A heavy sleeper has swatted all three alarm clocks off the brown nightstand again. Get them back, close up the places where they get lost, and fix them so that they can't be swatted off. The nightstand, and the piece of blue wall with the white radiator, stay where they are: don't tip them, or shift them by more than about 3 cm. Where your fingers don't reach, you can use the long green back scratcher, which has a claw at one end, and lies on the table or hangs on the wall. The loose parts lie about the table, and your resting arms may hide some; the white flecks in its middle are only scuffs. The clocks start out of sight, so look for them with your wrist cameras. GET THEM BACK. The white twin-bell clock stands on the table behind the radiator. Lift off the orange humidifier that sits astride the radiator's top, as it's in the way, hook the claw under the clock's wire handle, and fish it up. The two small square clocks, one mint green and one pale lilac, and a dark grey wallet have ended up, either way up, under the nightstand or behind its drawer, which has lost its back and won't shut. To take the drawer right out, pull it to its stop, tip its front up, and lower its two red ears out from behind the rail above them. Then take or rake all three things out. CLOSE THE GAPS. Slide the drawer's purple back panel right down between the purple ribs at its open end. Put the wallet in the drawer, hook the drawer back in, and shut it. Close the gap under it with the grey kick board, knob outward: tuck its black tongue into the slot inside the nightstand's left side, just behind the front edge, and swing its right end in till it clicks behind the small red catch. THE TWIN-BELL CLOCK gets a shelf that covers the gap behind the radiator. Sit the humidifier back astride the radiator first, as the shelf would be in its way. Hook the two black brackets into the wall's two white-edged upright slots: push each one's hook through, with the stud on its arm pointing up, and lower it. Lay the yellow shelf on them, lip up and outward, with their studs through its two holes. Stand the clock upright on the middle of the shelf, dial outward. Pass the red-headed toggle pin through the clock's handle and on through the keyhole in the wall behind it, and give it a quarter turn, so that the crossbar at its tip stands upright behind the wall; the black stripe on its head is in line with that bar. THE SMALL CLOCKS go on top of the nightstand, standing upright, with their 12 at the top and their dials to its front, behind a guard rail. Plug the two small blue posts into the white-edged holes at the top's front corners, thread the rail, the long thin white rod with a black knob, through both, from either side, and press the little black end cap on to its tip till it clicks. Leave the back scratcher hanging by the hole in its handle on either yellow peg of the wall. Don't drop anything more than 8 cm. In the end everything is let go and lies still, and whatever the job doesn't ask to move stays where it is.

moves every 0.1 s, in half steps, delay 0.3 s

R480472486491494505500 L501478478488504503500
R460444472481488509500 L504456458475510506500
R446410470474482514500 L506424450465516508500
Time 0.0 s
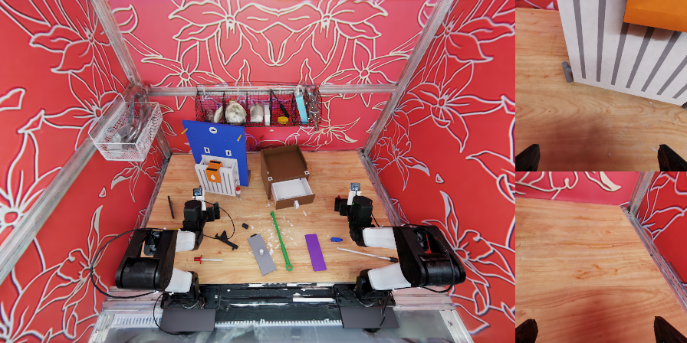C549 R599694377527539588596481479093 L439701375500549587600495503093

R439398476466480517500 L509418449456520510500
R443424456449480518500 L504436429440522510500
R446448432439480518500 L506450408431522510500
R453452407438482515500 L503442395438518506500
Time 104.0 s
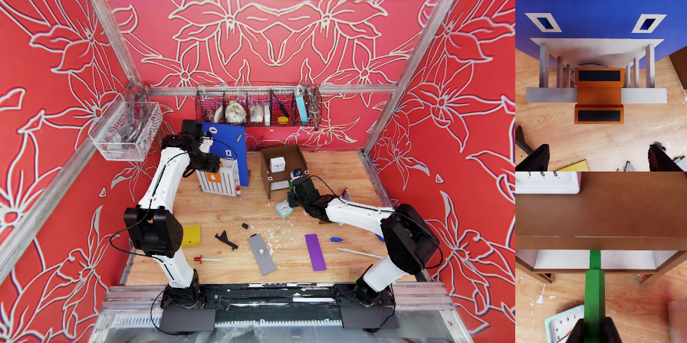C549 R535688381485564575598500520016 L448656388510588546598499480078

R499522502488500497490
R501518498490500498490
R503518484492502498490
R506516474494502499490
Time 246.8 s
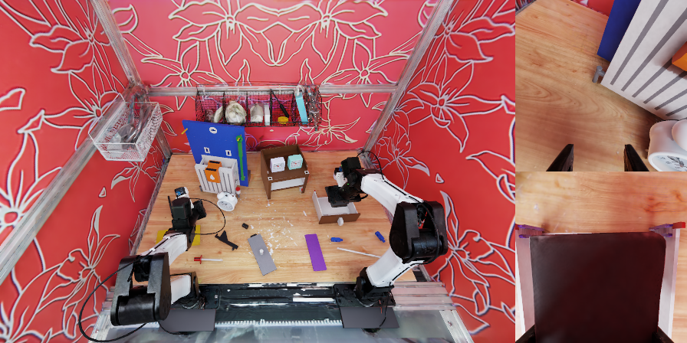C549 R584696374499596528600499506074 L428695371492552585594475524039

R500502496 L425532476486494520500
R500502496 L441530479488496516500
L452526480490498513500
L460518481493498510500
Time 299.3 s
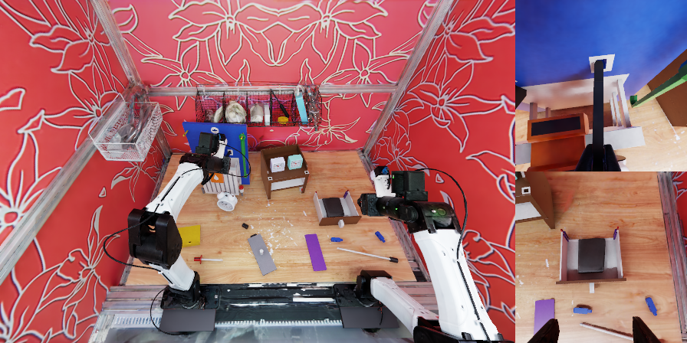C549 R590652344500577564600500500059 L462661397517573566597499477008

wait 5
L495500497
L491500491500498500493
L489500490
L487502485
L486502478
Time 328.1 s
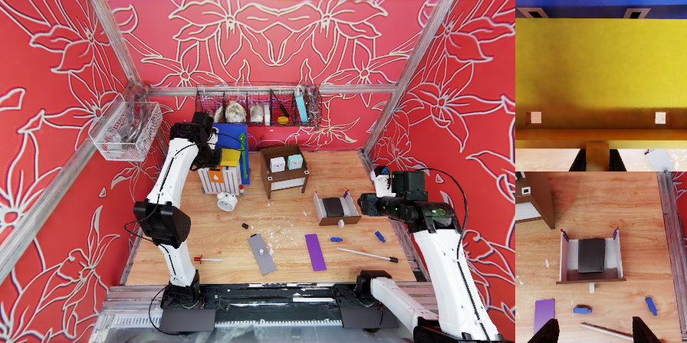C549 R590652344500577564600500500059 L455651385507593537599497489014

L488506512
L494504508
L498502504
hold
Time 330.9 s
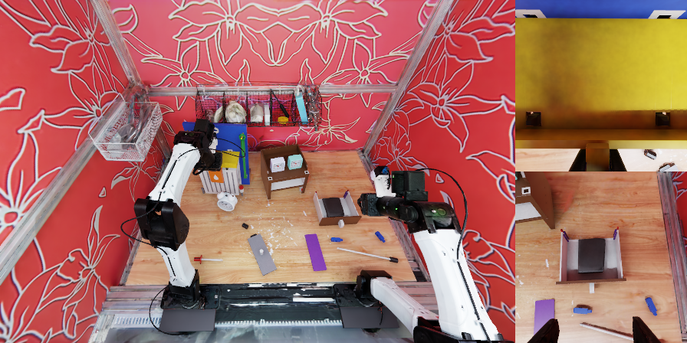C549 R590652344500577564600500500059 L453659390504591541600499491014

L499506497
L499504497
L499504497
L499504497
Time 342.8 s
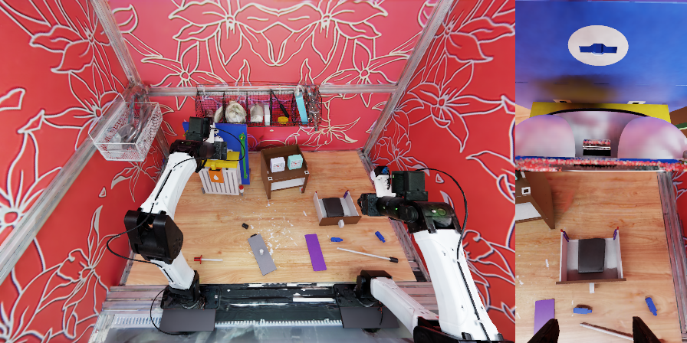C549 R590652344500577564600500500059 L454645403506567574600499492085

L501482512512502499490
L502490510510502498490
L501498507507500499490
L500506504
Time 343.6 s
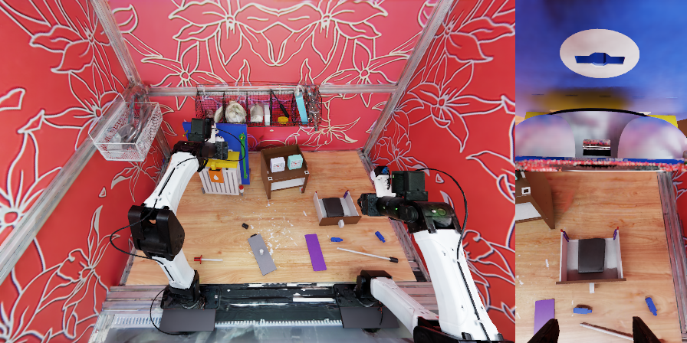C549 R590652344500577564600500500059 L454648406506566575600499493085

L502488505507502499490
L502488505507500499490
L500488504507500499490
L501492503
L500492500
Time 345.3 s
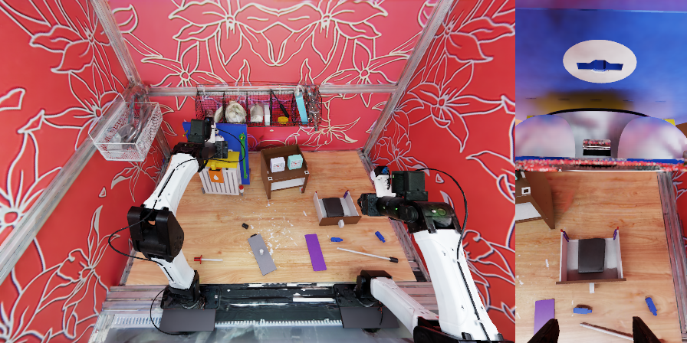C549 R590652344500577564600500500059 L454647407507564577600499492085

L502508501
L506512501
L504516500499502502490
L505518503
L505508503
L505506503
L504506502
L504506500
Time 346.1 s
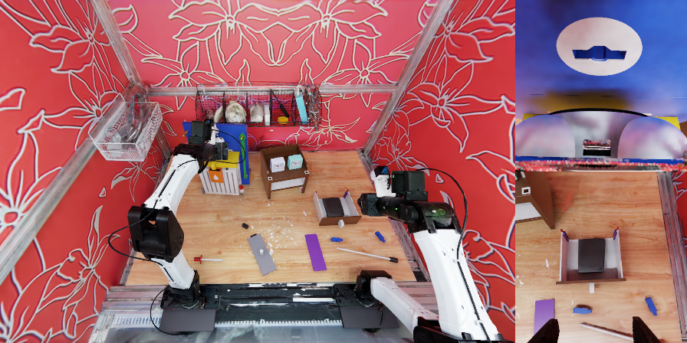C549 R590652344500577564600500500059 L454649407506564577600499492085

L504506500
L504506500
L504506500
L503506499
L503506499
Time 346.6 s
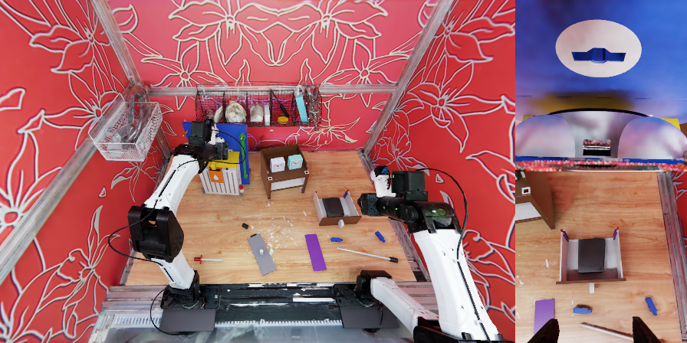C549 R590652344500577564600500500059 L454649407507564577600499492085

L501506498
L501506498
L501506498
L501506498
L501506498
L498506499
L498506499
L501506498
L501506498500500500514
L501504498500500500509
L500504500498500499508
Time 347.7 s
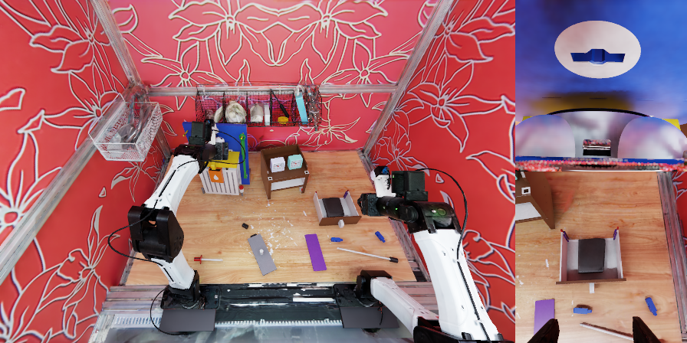C549 R590652344500577564600500500059 L454649407507563577600499492085

hold
hold
hold
L499478478505500498500
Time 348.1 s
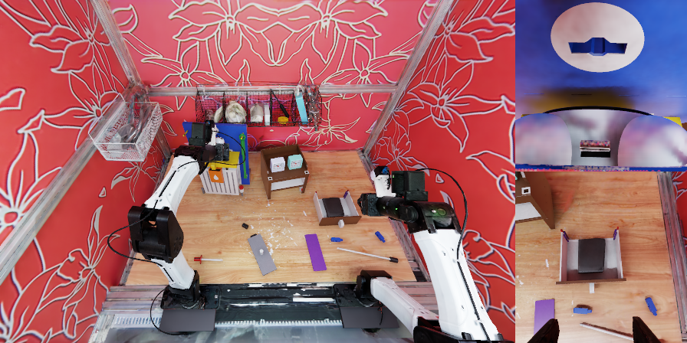C549 R590652344500577564600500500059 L454650407507563577600499492092

L497458454510500498500
L493448430512504503500
L491442416512508508500
L496466438507506508500
L493518448493512519489
L489564453479516530489
L485590442469522538488
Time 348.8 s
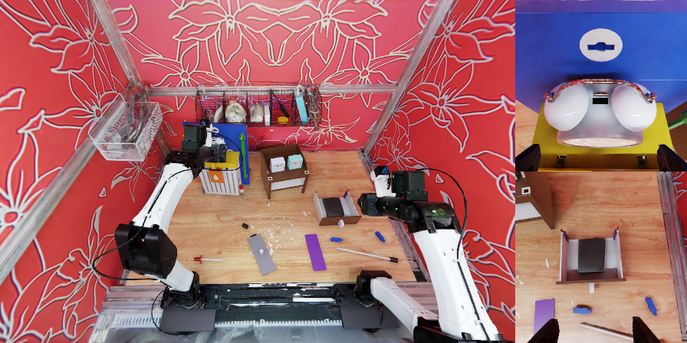C549 R590652344500577564600500500059 L453640398507557582600501491092

L483586432469526543494
L479574426471530544492
L479570422472532542495
L479572422470532541493
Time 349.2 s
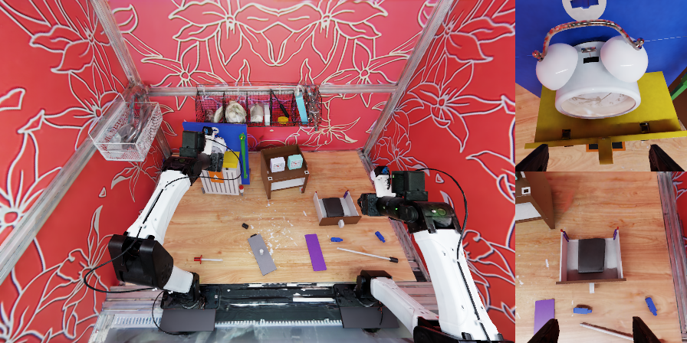C549 R590652344500577564600500500059 L452647390507564576598511482078

L478576419468534540500
L476576418468534540494
L476576416469536538500
L474572415467536538494
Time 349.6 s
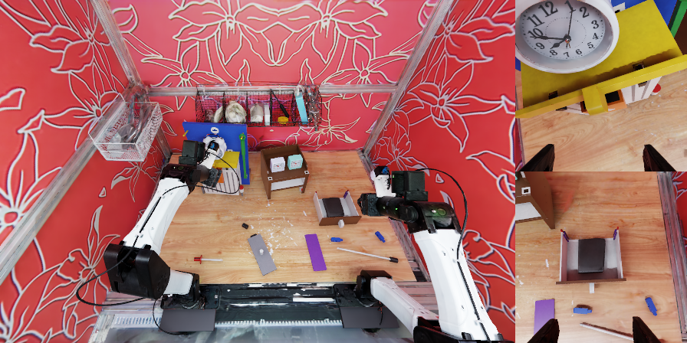C549 R590652344500577564600500500059 L450656380505574567590526464069

L475570413468536536500
L479552437475526526500
L479554433473526525500
L478554430473530525500
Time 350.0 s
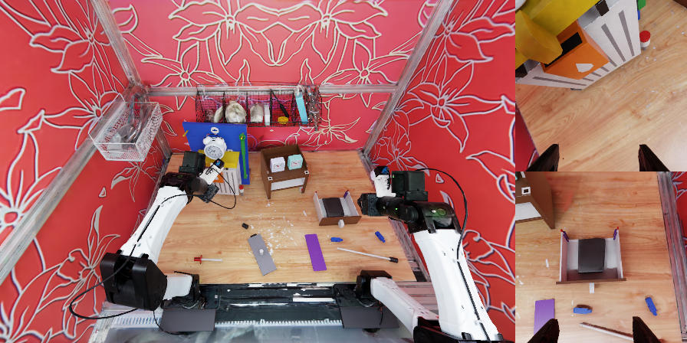C549 R590652344500577564600500500059 L448665368503583555576534445061

L480548440475524519500
L479550431473526520492
L479552426472530522492
L482548434474524517500
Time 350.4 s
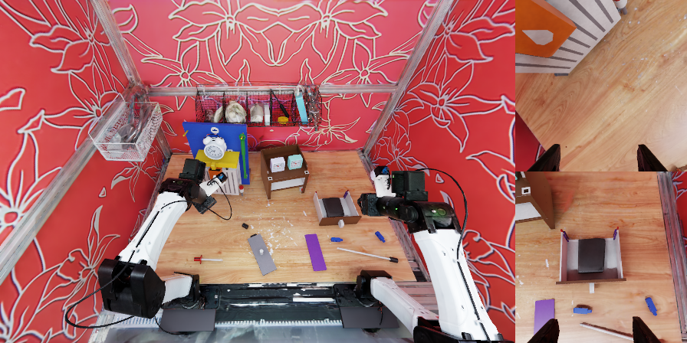C549 R590652344500577564600500500059 L446671361501588547565536433060

L481548427472528518500
L481550423469532519500
L483544432474524514500
L482548425471528515492
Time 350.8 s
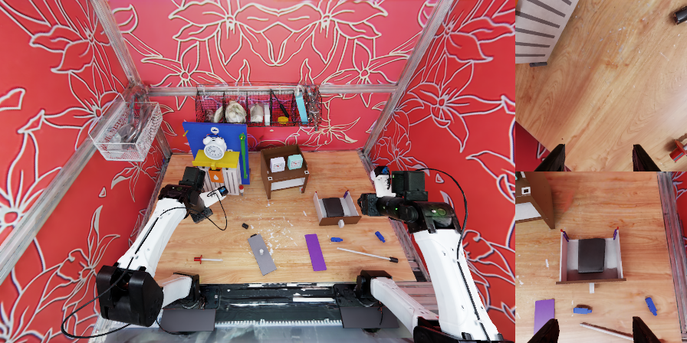C549 R590652344500577564600500500059 L444677352498593537550533420053

L480550420468532516492
L482544430472526513500
L483544423470528512500
L481548418469532514500
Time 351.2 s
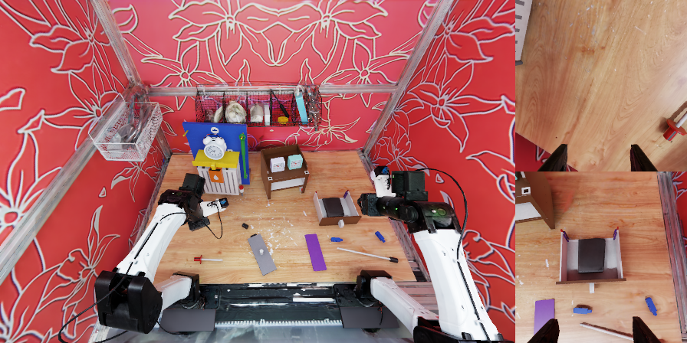C549 R590652344500577564600500500059 L442682344497596529536528411047

L481558409467538513500
L481558409467540513500
L484544431473530510500
L488536441477522507500
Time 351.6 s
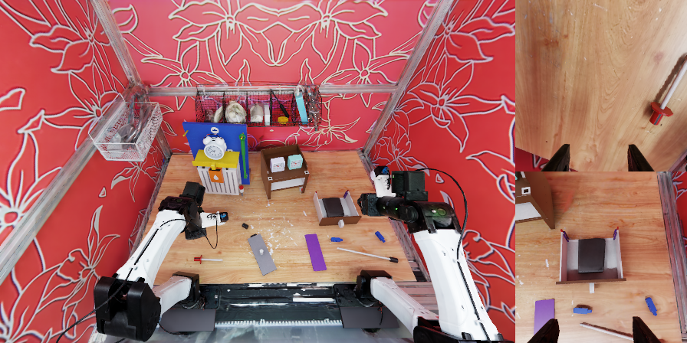C549 R590652344500577564600500500059 L441687337495598521523522405045

L489534448478514505500
L490536447478510505500
L489532448479506503500
L491526454480506504500
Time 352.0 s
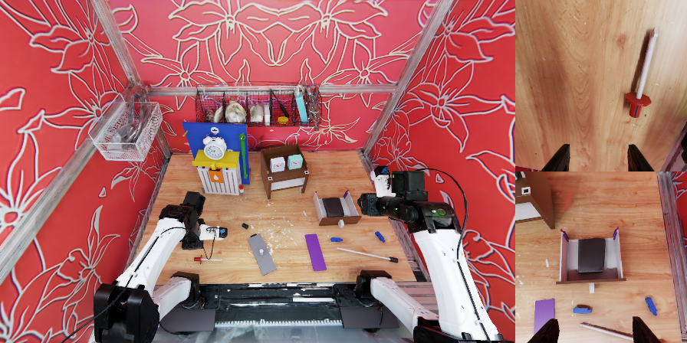C549 R590652344500577564600500500059 L439694328493599513505513401045

L492524456481504502500
L492524456481504502500
L492524456481504502500
L492522456483502503500
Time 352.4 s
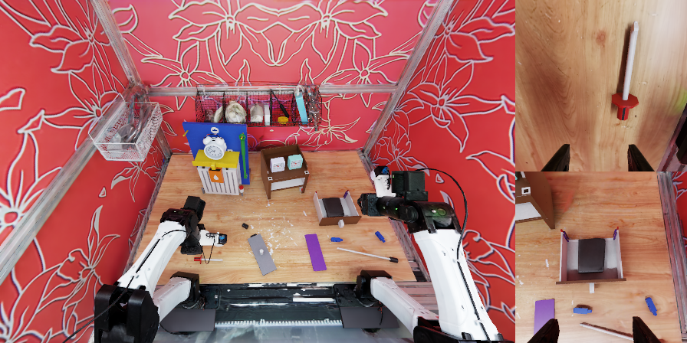C549 R590652344500577564600500500059 L439697324492599508501509400045

L494518462484502501500
L494514466486500502500
L495512469486500502500
L495512469486500502500
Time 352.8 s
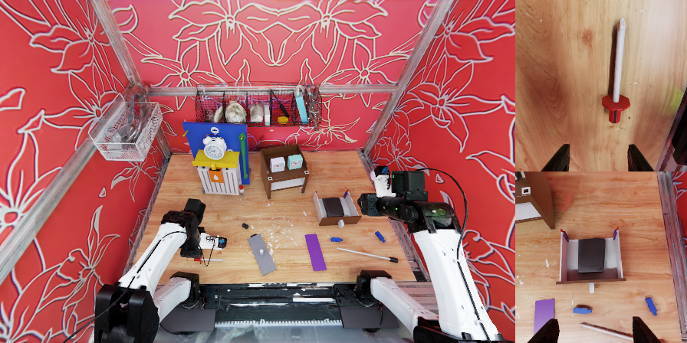C549 R590652344500577564600500500059 L438699322492600506499506400045

L495512469486500502500
L494512471486500502500
L495508473488500501500
L496504480491500500500
L497502488495498502500
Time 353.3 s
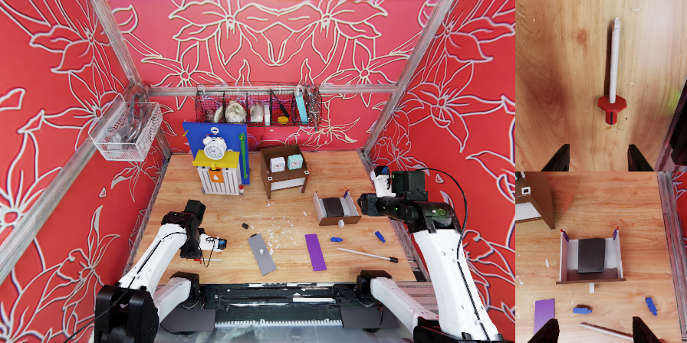C549 R590652344500577564600500500059 L438700321492600504498504400045

L499502493
hold
hold
hold
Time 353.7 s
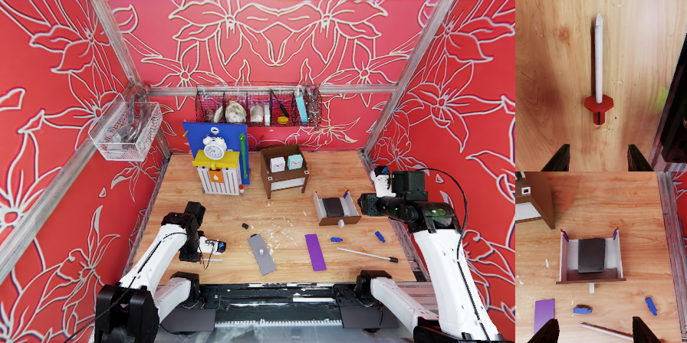C549 R590652344500577564600500500059 L438701318491600500498500400045

hold
L498520510503500499500
L495536515505500498500
L494546522507502499500
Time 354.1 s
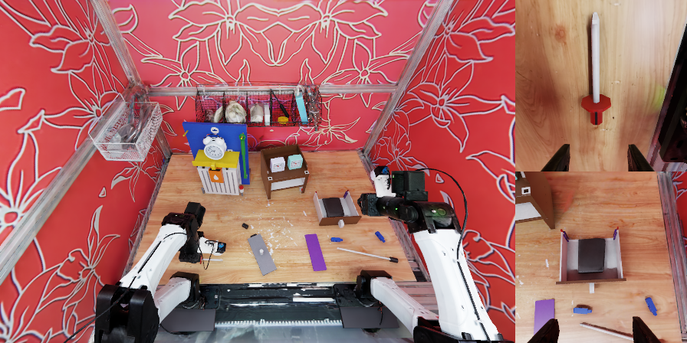C549 R590652344500577564600500500059 L437701317491600499498499400045

L496538531512504499500
L499530535514506498500
L498522528512504499500
L498518519507502499500
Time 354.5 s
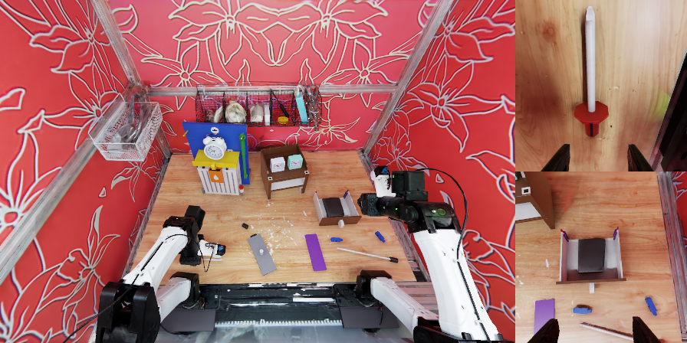C549 R590652344500577564600500500059 L436706317491600498500498400045

L499516513
L498516508503502499500
L497516505501502498500
L498516504
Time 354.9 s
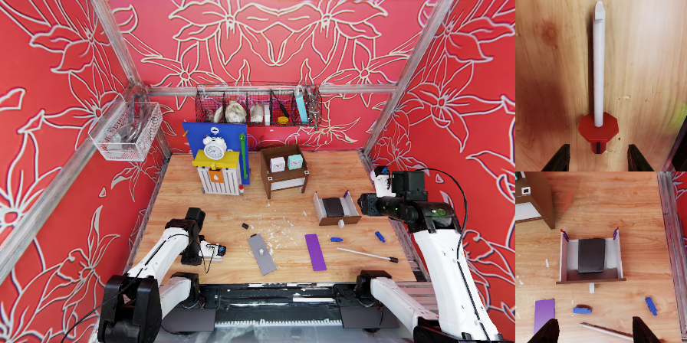C549 R590652344500577564600500500059 L436710318491600500499500400045

L499510506
L500506509
L501500512
L502500510
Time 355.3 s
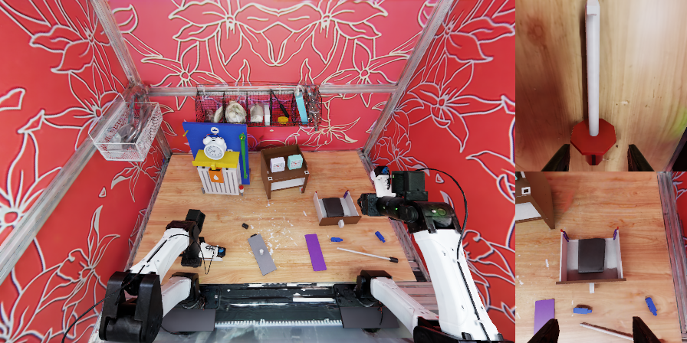C549 R590652344500577564600500500059 L436713317491600498500498400045

L502500510
L502500510
L501500507
L502500505
hold
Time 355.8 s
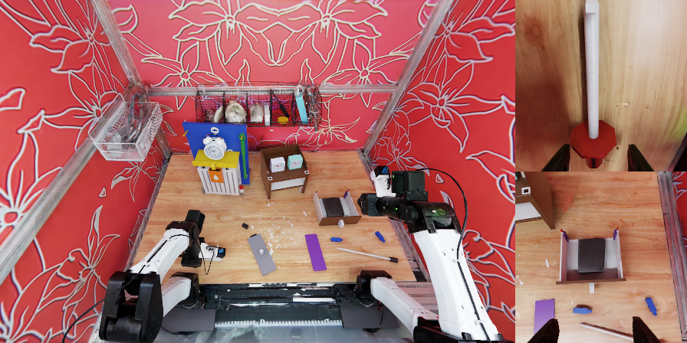C549 R590652344500577564600500500059 L436713317491600499499499400045

hold
hold
hold
L501500498498500499460
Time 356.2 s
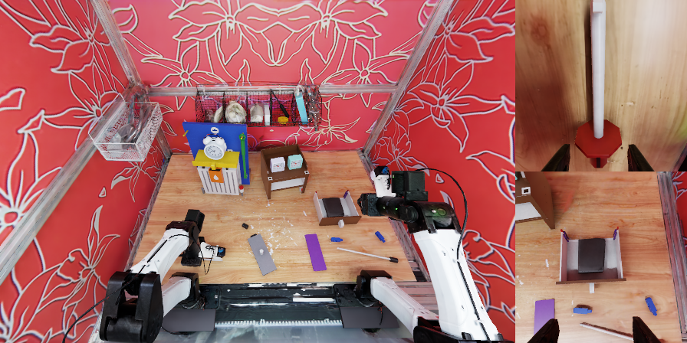C549 R590652344500577564600500500059 L435713318491600500498500400045

L500500500497500501460
L500500500499500502475
L500500500499500502487
L500498500500500500487
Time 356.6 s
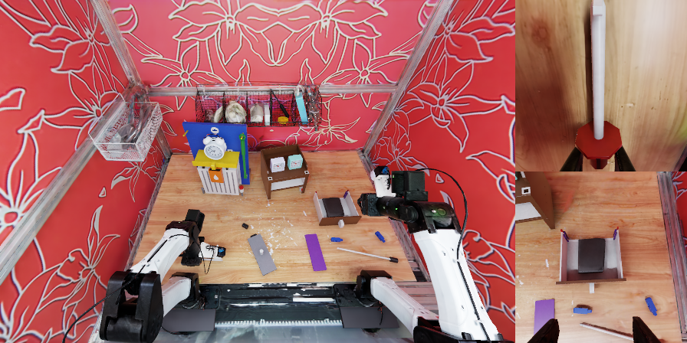C549 R590652344500577564600500500059 L436713318492600500498500400019

L500500500499498502487
hold
hold
hold
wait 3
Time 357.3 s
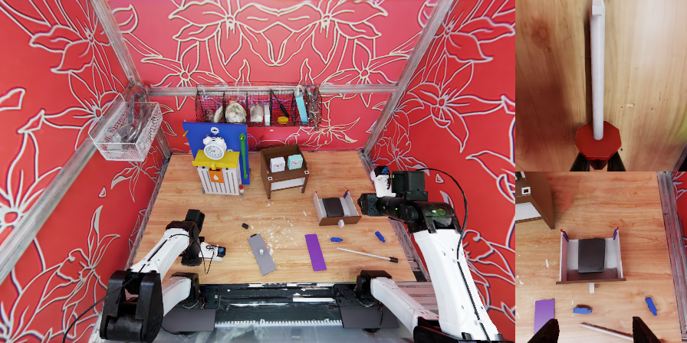C549 R590652344500577564600500500059 L436713318492600500499500400013

hold
hold
L490468507505492504490
L482438514509484509490
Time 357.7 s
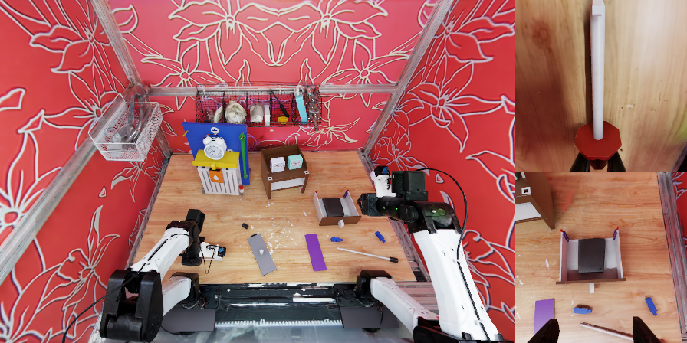C549 R590652344500577564600500500059 L436713318491600499499499400013

L480434542516474518490
L484450559518470524490
L486472567517464526490
L489482575520460527490
